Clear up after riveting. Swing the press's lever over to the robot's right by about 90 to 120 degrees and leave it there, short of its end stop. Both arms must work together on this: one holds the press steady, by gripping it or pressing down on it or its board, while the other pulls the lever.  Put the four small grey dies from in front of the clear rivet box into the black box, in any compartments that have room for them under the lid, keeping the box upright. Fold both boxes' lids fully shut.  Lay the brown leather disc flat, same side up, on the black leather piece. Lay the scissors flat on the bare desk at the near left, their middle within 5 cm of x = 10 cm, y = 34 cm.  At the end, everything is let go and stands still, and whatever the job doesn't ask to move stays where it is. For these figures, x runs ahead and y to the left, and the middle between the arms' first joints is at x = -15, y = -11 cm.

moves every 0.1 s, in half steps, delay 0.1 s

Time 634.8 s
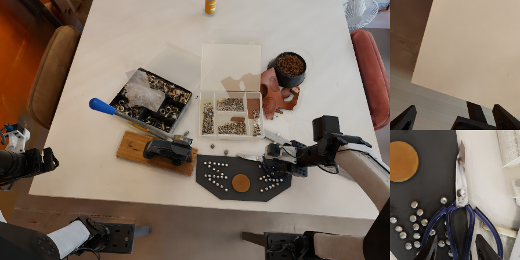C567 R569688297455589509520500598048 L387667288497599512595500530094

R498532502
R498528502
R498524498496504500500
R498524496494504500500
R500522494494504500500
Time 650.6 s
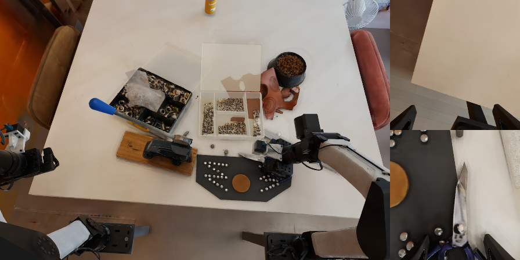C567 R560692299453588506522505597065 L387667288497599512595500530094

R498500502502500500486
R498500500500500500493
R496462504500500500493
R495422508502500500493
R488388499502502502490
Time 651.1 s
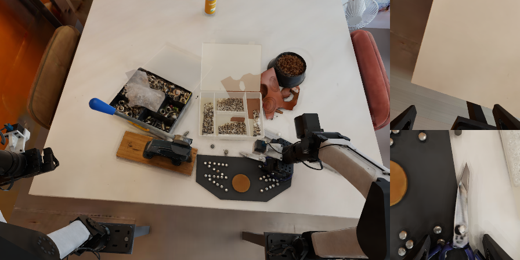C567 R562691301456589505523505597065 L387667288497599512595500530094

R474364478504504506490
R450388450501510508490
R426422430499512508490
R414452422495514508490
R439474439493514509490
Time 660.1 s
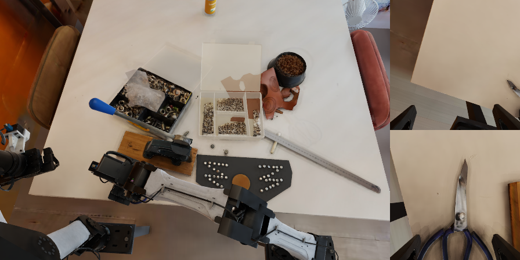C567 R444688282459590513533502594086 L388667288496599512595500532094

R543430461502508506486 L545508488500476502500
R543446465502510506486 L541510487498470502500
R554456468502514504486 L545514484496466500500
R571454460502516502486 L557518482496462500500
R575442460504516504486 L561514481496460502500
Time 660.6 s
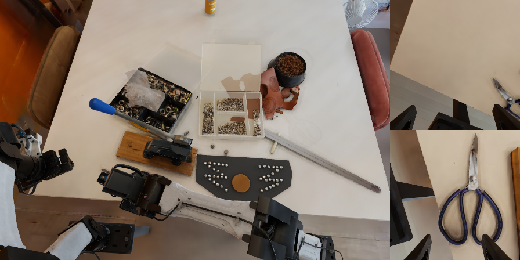C567 R456682271462592512537503593057 L400669286495599512589499545094

R573438464505516508486 L561514479496456502500
R580446472505518508489 L558516477496454502500
R557460486504514506494 L536514477496462502500
R559468489502516504500 L534514477494462502500
R567474489502516504500 L538514477494460504500
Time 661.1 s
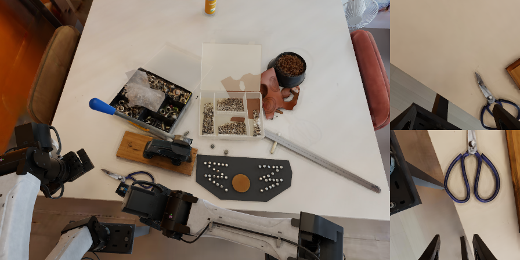C567 R468676264462591515542502591041 L411671285493599512580498559094

R591480483502518500500 L552516474494460504500
R567474489504514502500 L534512477494466504500
R564472493504514504500 L530512476496460504500
R574482494502514502500 L534514475494458506500
R598492490502514498500 L550518472494458506500
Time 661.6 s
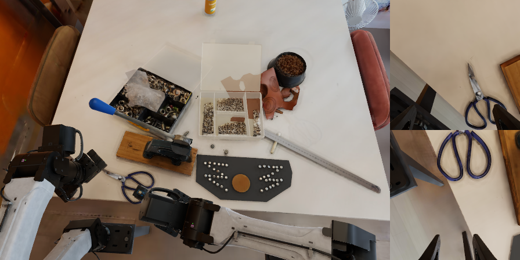C567 R480675260465592517548502588041 L421673283492599510569498572094

R572486494502512502500 L532512475494464506500
R573484504504514502500 L528514476496460506500
R581490512504516500500 L530514476495458508500
R599496514502518498500 L546518472493458509500
R575492514502514500500 L526516478493464509500
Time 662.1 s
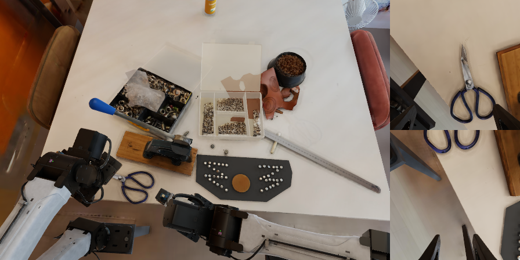C567 R494675258467593518553502585041 L433674280492599508557498582094

R574494528502520498500 L528514478495458508500
R579498538502524496500 L534514477497456508500
R588504543500526494500 L544514476497460508500
R586500553500534494500 L525510484499466508500
R579500562500538496500 L506504494500474506500
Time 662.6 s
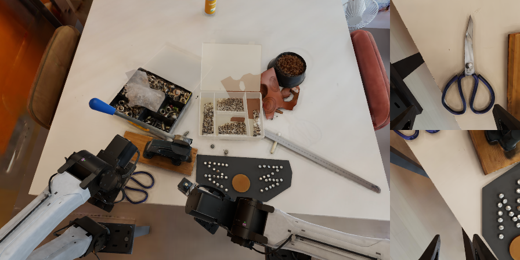C567 R508674265471593522564502577041 L443678276489599502541503591094

R564502551500534496500 L494498498502482506500
R561504557500534494500 L494498498500490506500
R555502564498534494500 L494498498500494506500
R551502568498534494500 L492498499500496506500
R546500577498536496500 L492498499500498506500
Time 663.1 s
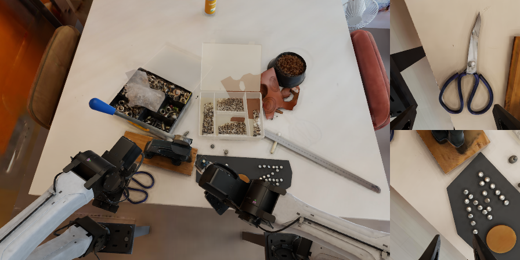C567 R517676278478594526579502561041 L443678276489599502534502594094

R538498577498536496500 L492498499
R536496579498536498500 L492498499
R532498580498538496500 L492498499
R532500574498538496500 L492498499
R527498562498534496500 L492498499
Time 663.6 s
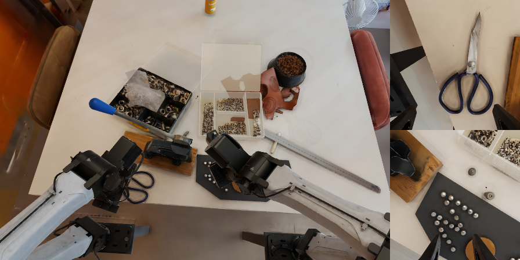C567 R521676293484595528590502544041 L443678276489599502533502594094

R513504541500526496494 L492498499
R500508524500516496494 L492498499
R491510513500510496500 L494498498
R491508511502508498500 L496498496
R489504509504506498500 L496500496
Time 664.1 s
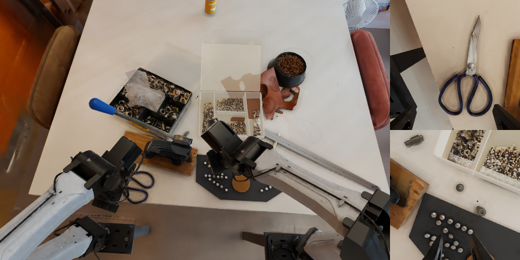C567 R520679300489596527594502533036 L443678276487599503533502594094

R491500511504506500500 L498500498
R489498513504506500500 L498500498
R491498513504506500500
R491498511504504500500
R495498508504504498500
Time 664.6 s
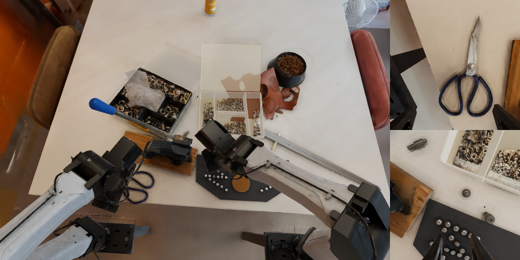C567 R517681301489596527595502532036 L443678276487599503533502594094

R500496506504504498500
R502494504506504498500
R506492504506504498500
R506492504
R508492503
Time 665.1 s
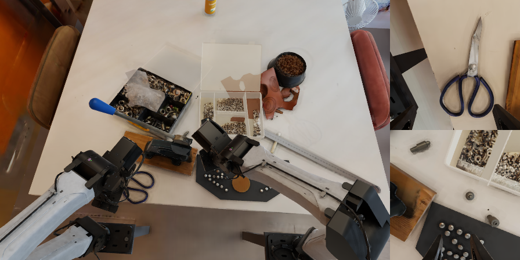C567 R515682302489596527595502532036 L443678276486599502533503594094

R508494503
R508494503
R508494503
R508494501
R508494501
R508494501
R508494501
R506494500
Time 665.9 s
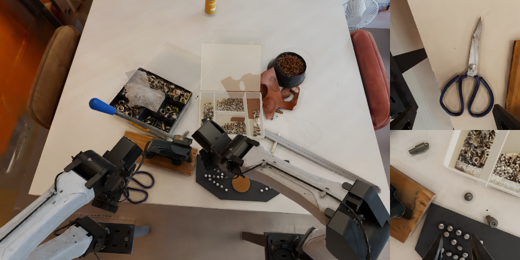C567 R516681302490595528595501531036 L443678276486599502533503594094

R506494500
R506494500
R506494500
R506494500
R506494500
R506494500
R504494498
R504496498
R504496498
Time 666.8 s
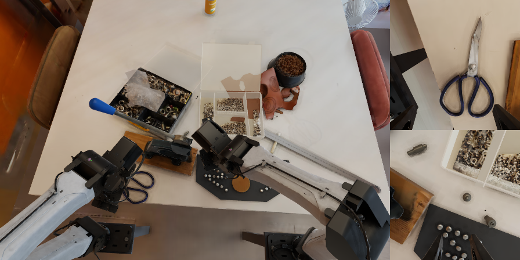C567 R516681302491595529595500530036 L443678276486599502533503594094

R504496498
R504496498
R504496498
R504496498 L497526510500506500500
R504496498 L495548518500510500500
R504498498 L494562523500514500500
R504500498 L493552519500510498500
R504502498 L500542522504510498500
R502502498 L502538522506510496500
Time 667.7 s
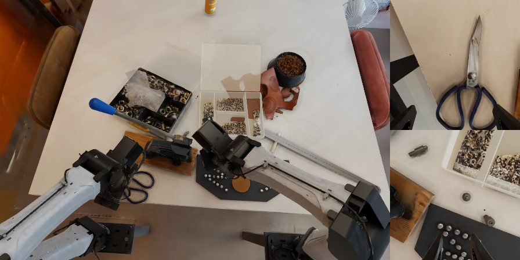C567 R516681302490595530595500530036 L442685278486599501537505593094

L499542516504508498500
L497538512502506498500
L499528510
L499524510
L498526506
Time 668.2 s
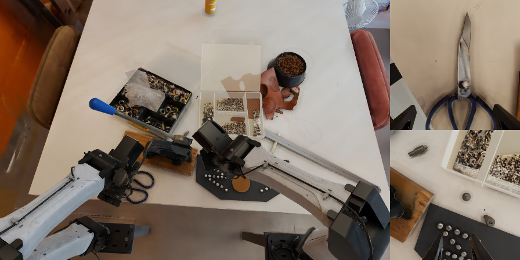C567 R516681302490595530595500530036 L442690281487599503540503591094

L496528502
L496530502
L496526502
L496520500
L496514498
